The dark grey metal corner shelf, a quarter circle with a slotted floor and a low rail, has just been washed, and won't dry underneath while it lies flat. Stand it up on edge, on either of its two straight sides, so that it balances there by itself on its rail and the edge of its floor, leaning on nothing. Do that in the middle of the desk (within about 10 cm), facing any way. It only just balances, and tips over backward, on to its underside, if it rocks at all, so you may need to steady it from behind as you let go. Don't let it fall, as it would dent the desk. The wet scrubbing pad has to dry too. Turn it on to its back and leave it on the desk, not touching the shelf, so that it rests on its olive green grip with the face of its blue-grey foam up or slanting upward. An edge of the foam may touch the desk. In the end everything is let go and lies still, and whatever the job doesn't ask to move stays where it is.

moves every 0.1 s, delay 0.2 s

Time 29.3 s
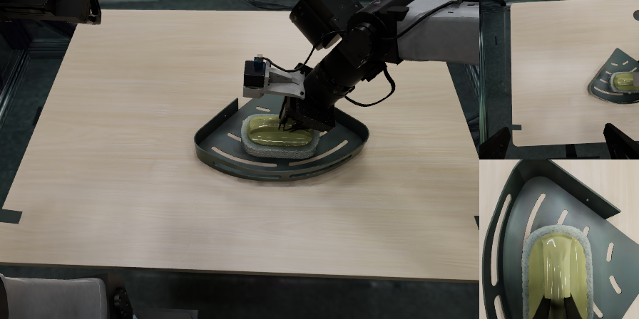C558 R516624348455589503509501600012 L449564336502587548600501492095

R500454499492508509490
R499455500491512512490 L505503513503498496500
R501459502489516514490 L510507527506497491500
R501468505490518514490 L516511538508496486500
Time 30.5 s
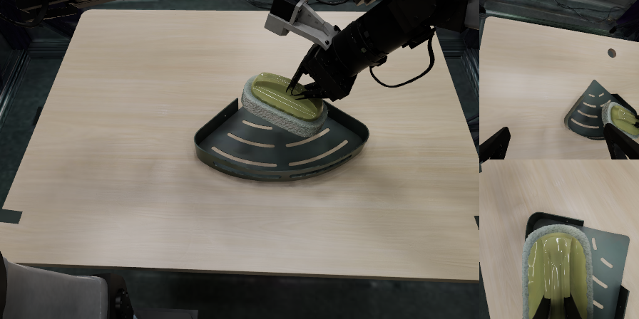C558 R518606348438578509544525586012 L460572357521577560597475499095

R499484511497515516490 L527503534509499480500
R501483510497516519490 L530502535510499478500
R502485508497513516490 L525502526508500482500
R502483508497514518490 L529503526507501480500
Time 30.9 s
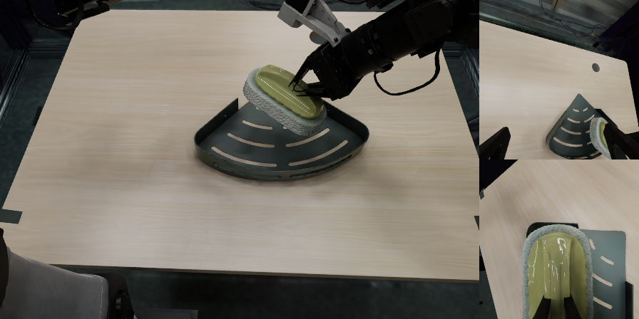C558 R520606348433573514554534577012 L467576366532568566591458500095

R500480509497515520490 L531501526508501477500
R504483506494516522490 L538505525507503474500
R505481508494517523490 L541507522506504472500
R505479510494517524490 L542503518506505471500
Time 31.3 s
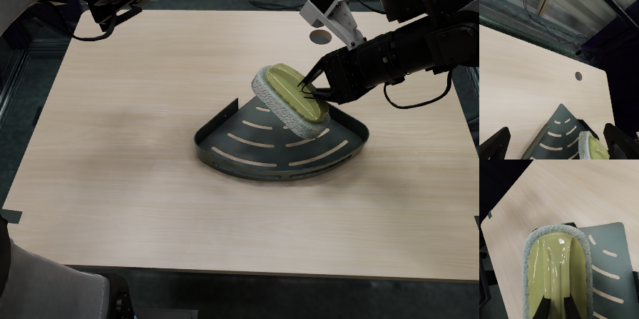C558 R523606346427566519560547565012 L475581372544559568581441498095

R505478510494517525490 L542500513506506471500
R504478510494517526490 L542497507505508471500
R504478510494516526490 L541497502504510472500
R505478510494516526490 L541497495503511473500
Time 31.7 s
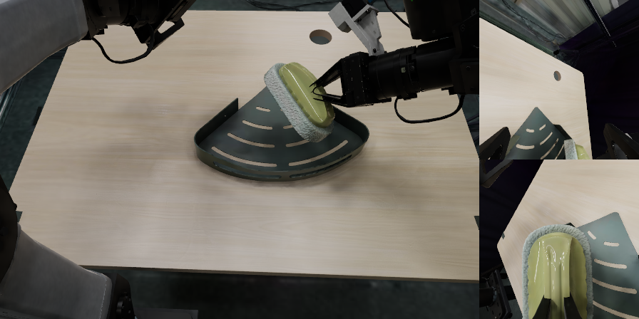C558 R526606346421556527561563548012 L487587374560545566563422496095

R505477510495516526490 L540498489502512473500
R506476510495515527490 L539498482501514474500
R507476510495515527490 L537497477500515475500
R509475510496514527490 L534496472499517476500
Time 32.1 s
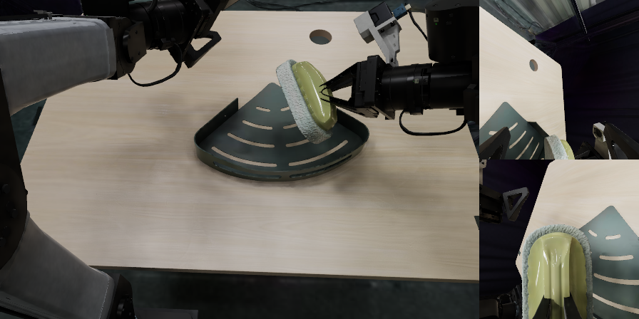C558 R528606345417544534554579529012 L499592371575530559541409494095

R510474508496513527490 L532495467498518478500
R508473508499510522490 L523492474500514483500
R509472505500509522490 L520492471499514486500
R512471503499509523490 L519493466499515487500
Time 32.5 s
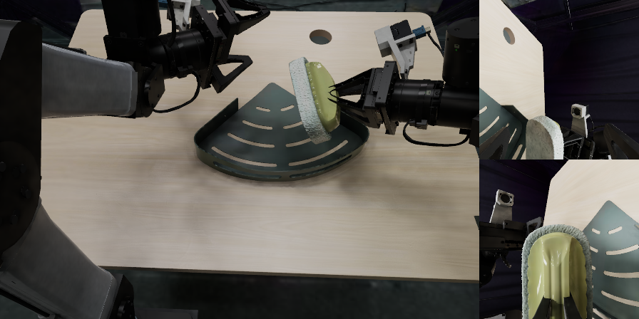C558 R531606345414531541539591512012 L508595361588515545519402496095

R512474501500508520490 L517497468498514489500
R512474500500507520490 L519500466497514490500
R512473500501506519490 L519499468497513491500
R513474499501505518490 L518499468498512491500
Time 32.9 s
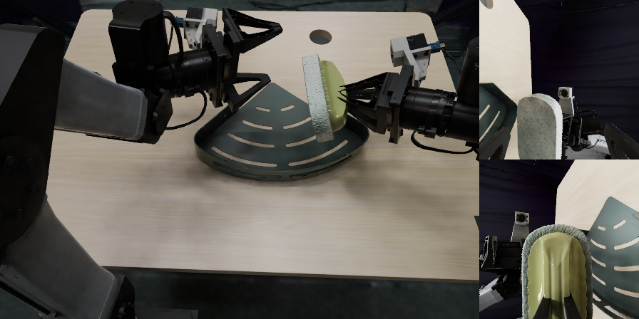C558 R533604343413523544527596504012 L513595353593508535509400498095

R512475499501505517490 L516498472498511492500
R508477501503503513490 L510497482500507495500
R507478499504503512490 L511495489501505496500
R507479499504502511490 L512495493502503497500
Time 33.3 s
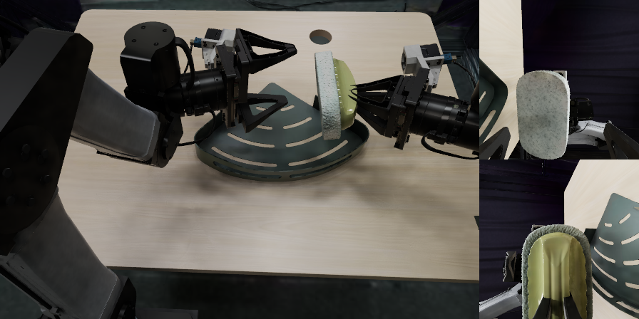C558 R536602342413515547516599498012 L518596345597503525502400502095

R508482498504502510490 L513497495501503498500
R508482499504502509490 L511499497
R508482499504502509490 L510499499
R508483498504502508490 L509499500
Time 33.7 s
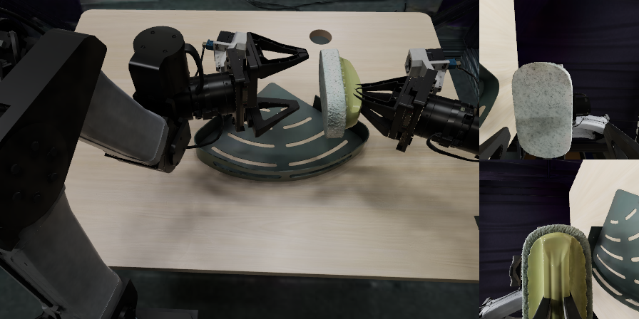C558 R537601341413511548510599496012 L521596342598501520501400502095

R507484498504502508490 L510499501
R507484498504502508490 L509498502
R506485500505502507490 L506498503
R505485501505501506490 L503497504
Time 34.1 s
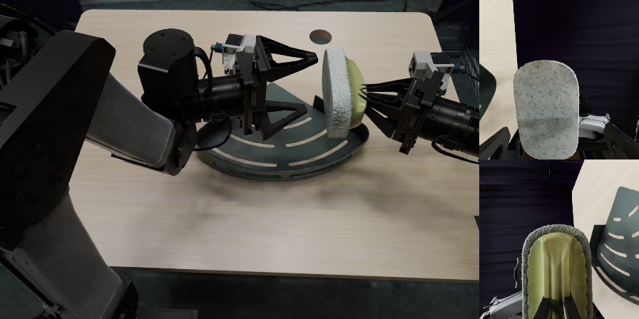C558 R538600340413508548506600494012 L524596341598501520501400502095

R505486502506501505490 L501497504
R505488502506501504490 L501497504
R504488501506501503490 L501497503
R503491500505501503490 L501497503
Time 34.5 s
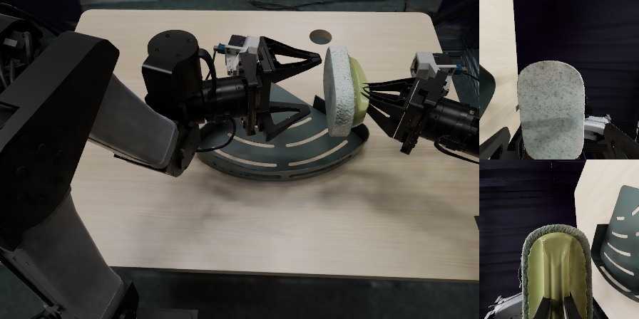C558 R539598340413505549503600494012 L525596341598501520501400502095

R502493500503501502490 L501497503
R501495500 L501497502
R501497501 L501497502
L501497501
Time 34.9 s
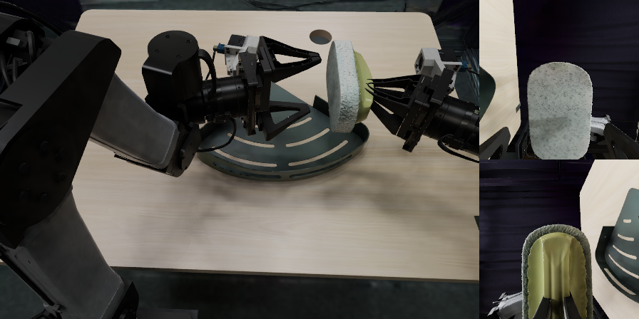C558 R539596340413502549501600498012 L525596341598501521500400502095

hold
hold
hold
hold
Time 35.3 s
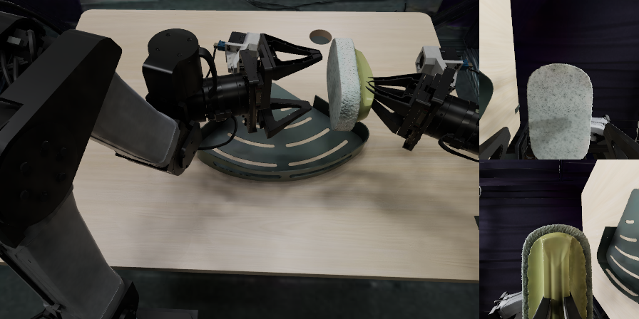C558 R539596340413501549500600498012 L525595342598500521500400501095

L509500500
L516500499
L520501499
L514502501
L510503503
L508502504
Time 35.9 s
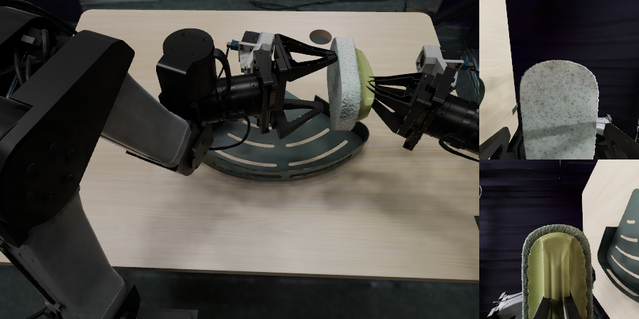C558 R539595340413501549500600499012 L531595340598500519500400500095

L509502502
L509503502
L508504502
L508504502
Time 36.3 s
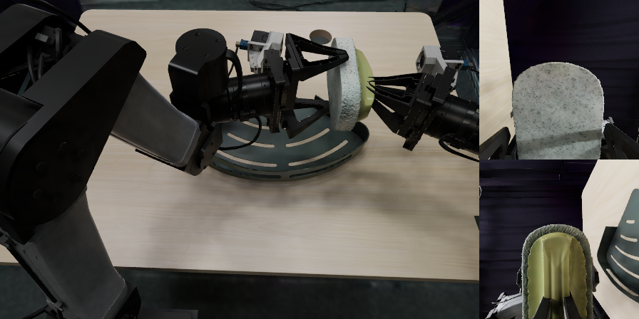C558 R539596340413501549500600498012 L534595341598499520500400499095

L507503502
L504503502
L501504502
L500505501
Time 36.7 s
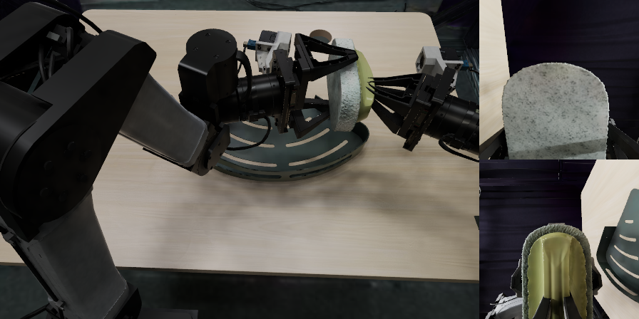C558 R539596340413502549501600498012 L536594341598499520499400499095

L500505501
L500505501
L500504500
L500503500
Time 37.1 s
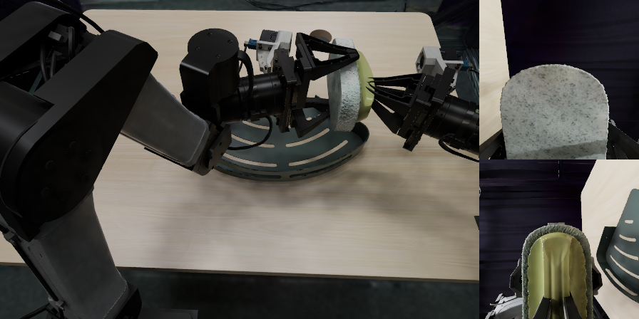C558 R539596340413502549501600498012 L536595341598500521500400499095

hold
hold
hold
hold
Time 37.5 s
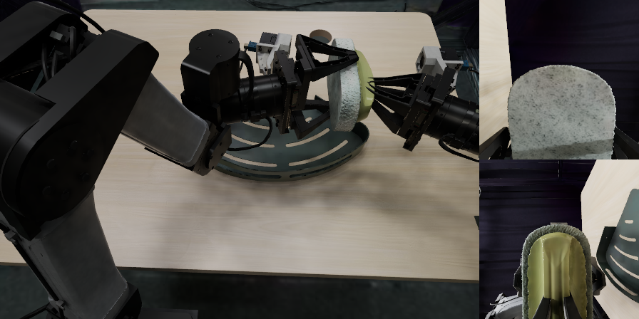C558 R539596340413502549501600498012 L536596341598501521501400501095

L500499500500500500495
L500499500500500500495
L500499500500500500492
L500499500500500499492
L500499500501500499492
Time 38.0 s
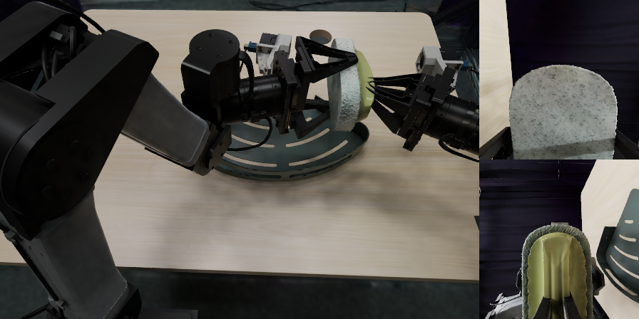C558 R539596340413502549501600498012 L536596341598501521501400501088

L500499500501500499492
L500499500501500500492
L500500500500500500492
L500501500500500500492
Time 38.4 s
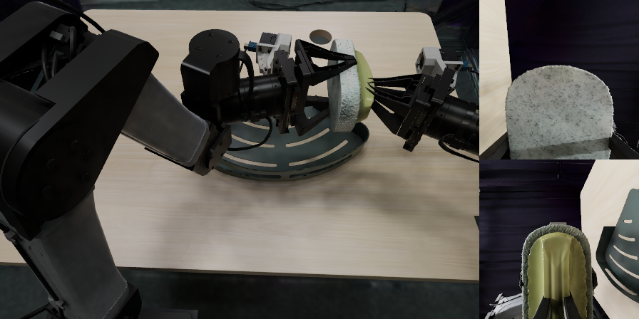C558 R539596340413502549501600497012 L536595341598500521500400501076

L500501500500500500492
L500501500500501500492
L500501499500501500492
L500501500500500500495
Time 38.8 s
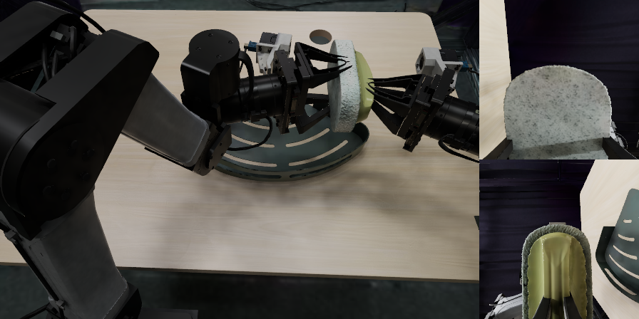C558 R539596340413502549501600497012 L536595341598500521500400501068

R499498500 L499500500500500500495
R499498500 L499500500500500500506
hold
hold
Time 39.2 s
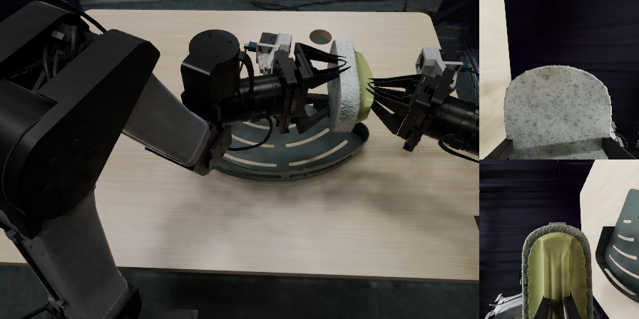C558 R539596340413502549501600497012 L536595341598500521500400501068

hold
hold
hold
hold
R500498500
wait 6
R501499500501500500533
R501499500501500500533
R501500500500499500525
R501506500
R515509501497499497500 L485501501
R528510503498500495500 L470502503500499501500
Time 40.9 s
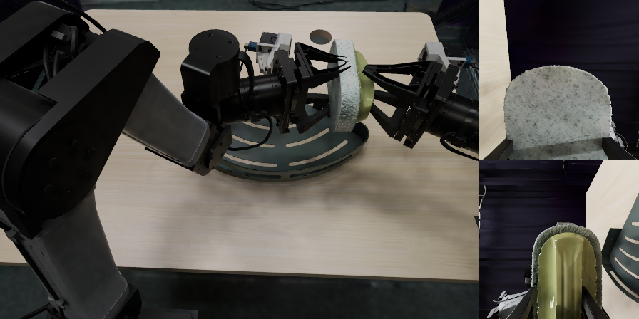C558 R540594341413498550499600501044 L536596341598500521500400501068

R529511502498499495500 L468501503
R511513507500498490500 L465501510503496504500
R491520512500496485500 L469498513507495506500
R481524517501495482500 L467500517508493509500
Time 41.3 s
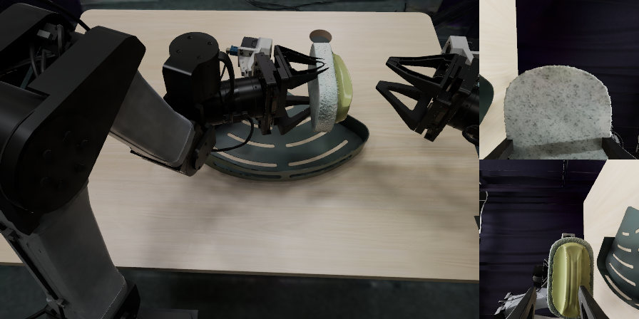C558 R549593344415499553501600502044 L528598344597503525502400504068

R476527521502496479500 L466505522508491511500
R473537520500496476500 L467508525507490513500
R475540516498496477500 L473506524507491512500
R477540515499496476500 L471505524508490513500
